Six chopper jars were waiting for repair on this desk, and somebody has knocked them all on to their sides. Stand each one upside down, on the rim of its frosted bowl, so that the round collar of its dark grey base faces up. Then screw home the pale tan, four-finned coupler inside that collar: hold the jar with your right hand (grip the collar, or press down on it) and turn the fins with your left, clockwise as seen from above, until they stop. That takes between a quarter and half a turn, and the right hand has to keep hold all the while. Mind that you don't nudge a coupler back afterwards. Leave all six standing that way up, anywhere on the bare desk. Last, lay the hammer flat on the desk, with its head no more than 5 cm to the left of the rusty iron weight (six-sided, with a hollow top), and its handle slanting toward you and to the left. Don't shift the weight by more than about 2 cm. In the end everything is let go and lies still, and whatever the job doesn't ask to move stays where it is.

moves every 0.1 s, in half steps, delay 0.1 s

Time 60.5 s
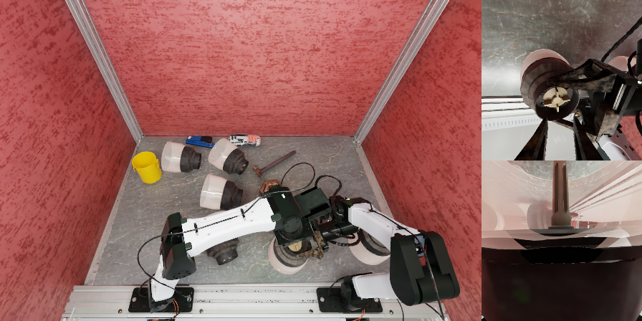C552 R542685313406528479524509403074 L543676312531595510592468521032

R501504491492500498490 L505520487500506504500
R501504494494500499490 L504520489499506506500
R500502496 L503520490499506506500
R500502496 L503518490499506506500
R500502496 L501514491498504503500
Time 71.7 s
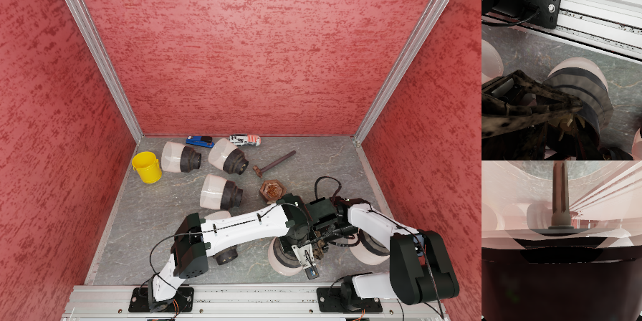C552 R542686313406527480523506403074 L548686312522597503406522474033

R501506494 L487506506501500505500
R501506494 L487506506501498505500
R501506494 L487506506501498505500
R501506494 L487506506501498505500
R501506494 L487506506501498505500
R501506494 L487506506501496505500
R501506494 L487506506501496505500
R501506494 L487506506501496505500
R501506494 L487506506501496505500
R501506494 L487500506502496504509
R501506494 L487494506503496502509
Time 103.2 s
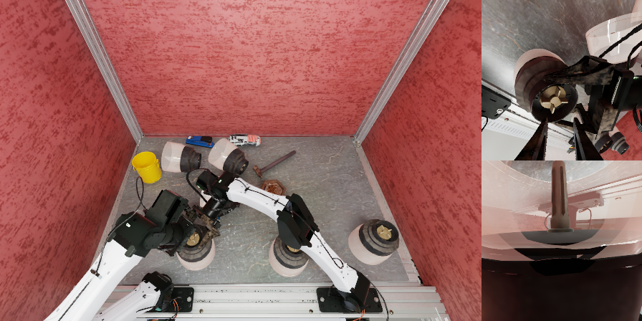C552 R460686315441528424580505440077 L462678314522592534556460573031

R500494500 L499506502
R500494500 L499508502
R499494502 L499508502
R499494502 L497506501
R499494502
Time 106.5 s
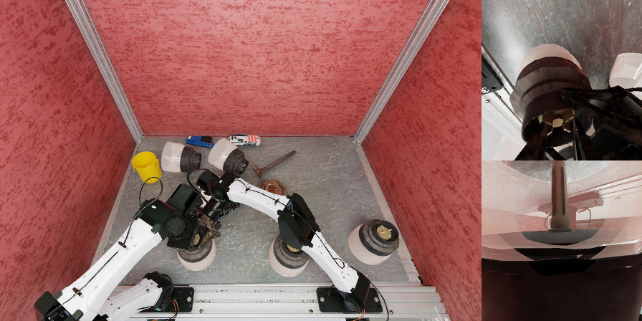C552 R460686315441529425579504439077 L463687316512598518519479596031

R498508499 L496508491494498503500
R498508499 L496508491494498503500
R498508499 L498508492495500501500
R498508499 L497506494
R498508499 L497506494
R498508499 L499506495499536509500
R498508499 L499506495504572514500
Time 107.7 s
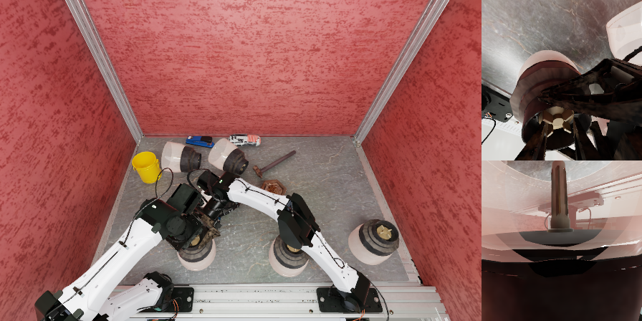C552 R460686315441528424579504439077 L463687316514597518570478568031

R498506499 L492508493513636526500
R498506499 L492508493513636526500
R498506499 L492508493514636527500
R498506499 L491508495512622523500
R498506499 L491506495510608522500
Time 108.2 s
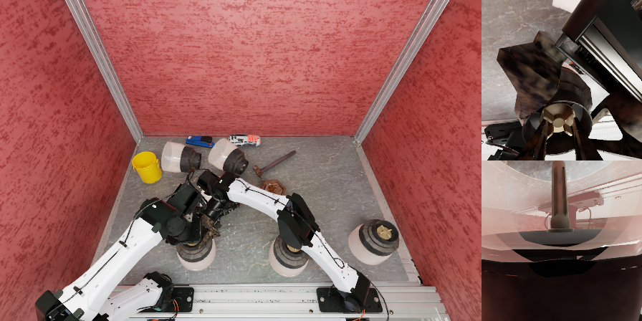C552 R460686315441528424579504439077 L462687317514598517599486496031

R498506499 L491506495508586518500
R498506499 L491506495507568516500
R499506497 L493504496503546511500
R499506497 L495504497503530506500
R499506497 L495504497503528506500
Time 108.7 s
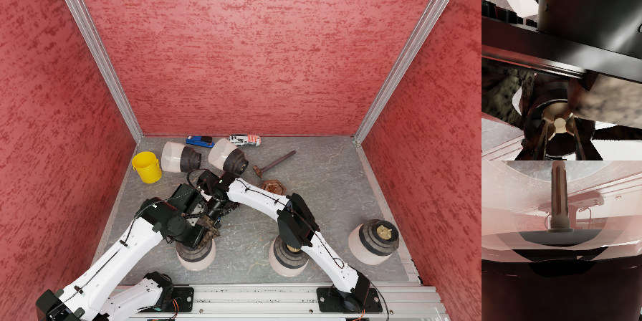C552 R460686315441528424579503439077 L462688317514598515591493460031

R501506498 L495504497503528506500
R501506498 L497506498502528508500
R501506498 L497506498502528508500
R501506498 L495506497502526508500
R501506498 L494504499503526506500
R501506498 L494504499503526506500
R501506498 L494504499502526508500
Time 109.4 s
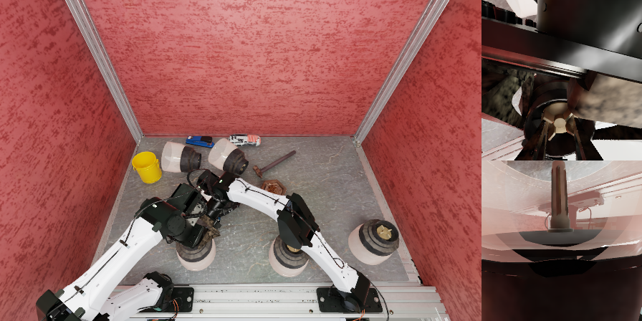C552 R460686315441528424579503439077 L462688317514598515591493459032

R501506498 L495504497502524508500
R501506498 L495504497502524508500
R501506498 L495504497502524508500
R501506498 L495498497506524506510
R501506498 L495492497510524503510
R501506498 L495468497521516496506
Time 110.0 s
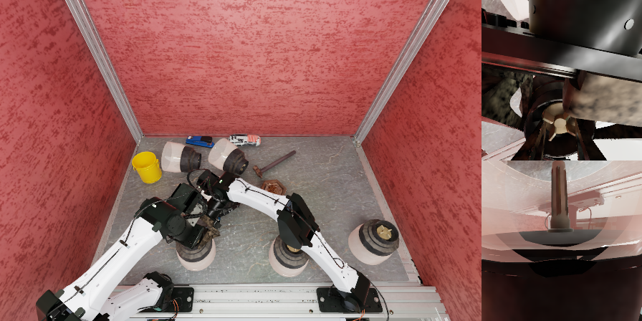C552 R460686315441527424579503439077 L462688317514598515588495453038

R501506498 L494448499530502488500
R500506500 L498426499538496478500
R501510503 L501410503541494473500
R501512505501502491490 L502416508530488476500
R501510505501502491490 L505422515518482481500
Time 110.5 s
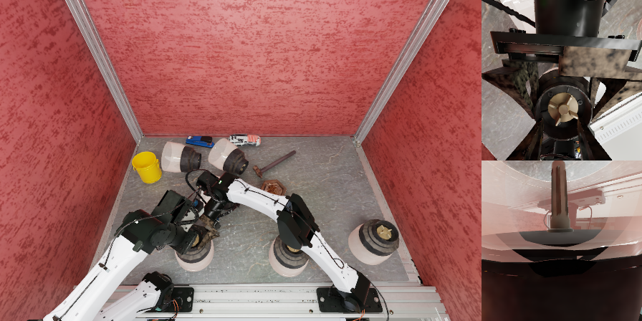C552 R460686314441526423580507441077 L460681316520593530584500446041

R501510505501502491490 L502436520509472480500
R501510505501504491490 L499452522502462480500
R501510505501504491490 L491458523501450478500
R501512505501504491490 L490454524501444475500
R503512506502504489490 L487448527501438475490
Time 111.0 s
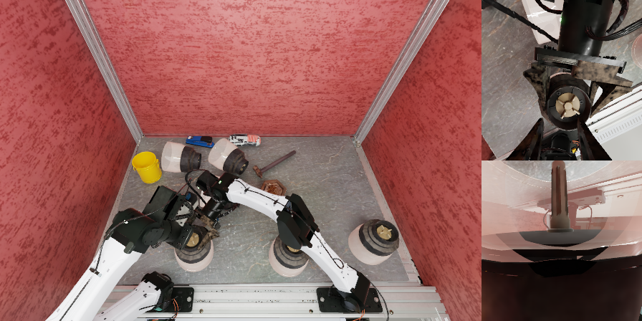C552 R460685314441525423580507441077 L458675318519592534590497457041

R503512506502504489490 L483444525501436475490
R503512506502504489490 L479448525501436478494
R503512506502504489490 L473454523501434478500
R503510506502504489520 L468462523500434479500
R503508506502504489520 L465466524499434481500
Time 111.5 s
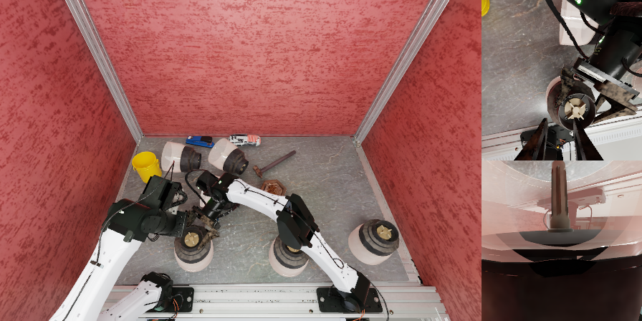C552 R460686314441525423580508441078 L453671321512593535599491489032

R503500506500504488516 L464470523501436482500
R508476507494506487500 L461472523503438483500
R517454519493510484500 L462474522505442484500
R524434530492516486500 L464474523504446486500
R532408537498518487500 L471474522505452487500
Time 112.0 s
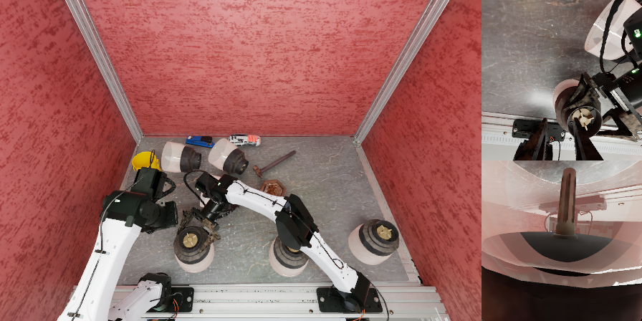C552 R459688314441527424581511442095 L444671324503595531597489523032

R541380538504518493500 L472474521507456488500
R537378536503516495500 L484472516509466489500
R536386521515508502500 L485472517511468490500
R535406504525500505500 L484472519511470490500
R540428495534494506500 L480472518511468490500
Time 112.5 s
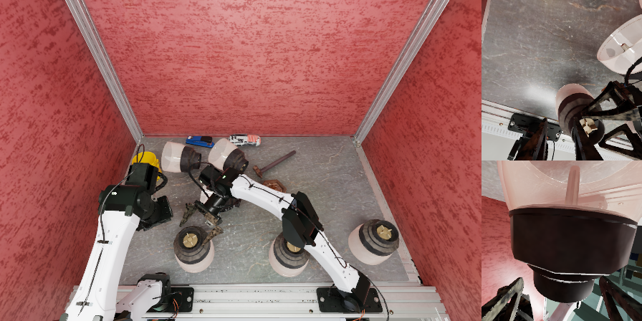C552 R461683318439532428579517441095 L439672325500596528591489540032

R543436490538490506500 L480472518511468490500
R545434489542488508500 L491472516513450482500
R548432493542486511500 L499472513514432476500
R556430500545484510500 L505470512515416470500
R560436505543482509500 L506470513515406467500
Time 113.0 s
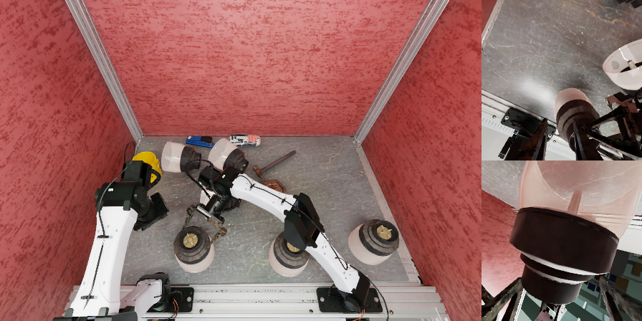C552 R465685316444547431583536457095 L435672326497597526580486559032

R564442509543482506500 L506470513516400465500
R565442515543480506500 L506470513516398465500
R569440521543480506500 L505472512514396464500
R570438527544480507500 L505472512514396464500
R573438529544480507500 L505472512514422471500
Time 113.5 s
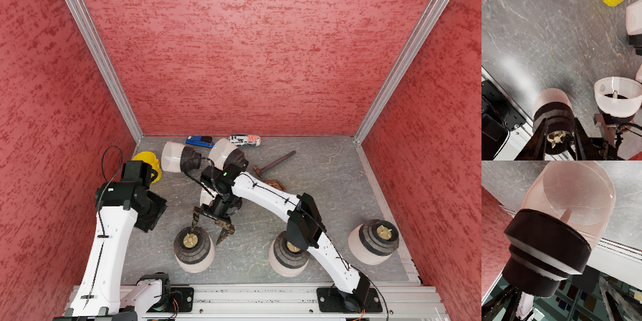C552 R471688317453562437585550486095 L436672326497597526538477590032

R575438534544480507500 L505470512515446479500
R576442540541480505500 L506470510514466485500
R575450542542480504500 L507470511514476487500
R574454543540480503500 L507472511513480489500
R576454544541480501500 L507472511515484490500
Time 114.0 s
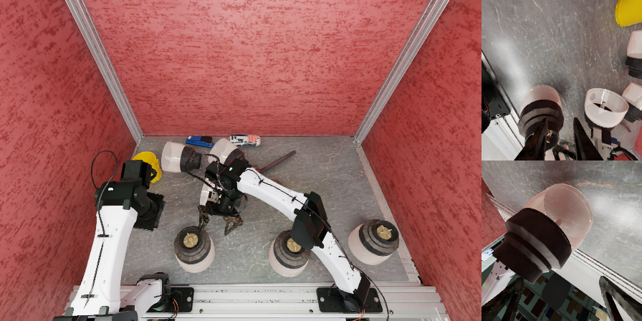C552 R478689322459575447580557519095 L436672327497596526515475596032

R576454549541480501500 L505476507511488493500
R574452548541480501500 L504484505507492495500
R571448548543480502500 L502490504506494497500
R568444551544480505500
R565444556544480505500
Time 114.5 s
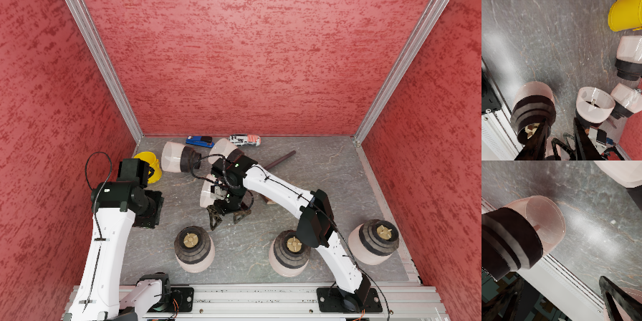C552 R487692330469586460571549550095 L437669328499595531507469595032

R561444561544480507500
R560446563545480506500 L498502503
R558448564545480506500 L499502502
R555444564546480508500
R552444565546480508500
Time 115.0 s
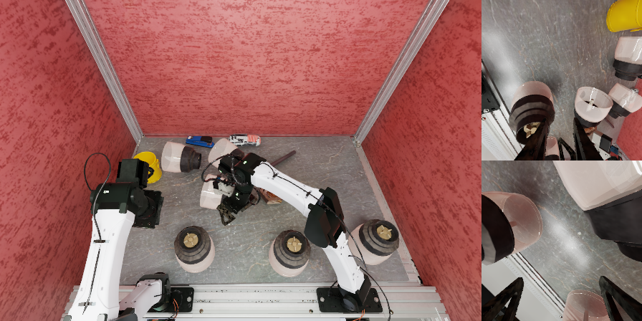C552 R495694339474593476556535575095 L437668328499595532507468594032

R551442567548480509500
R546442568548482509500 L498504499
R541442565548482509500 L498504499
R536440565550482510500 L498504499
R533440563550482510500
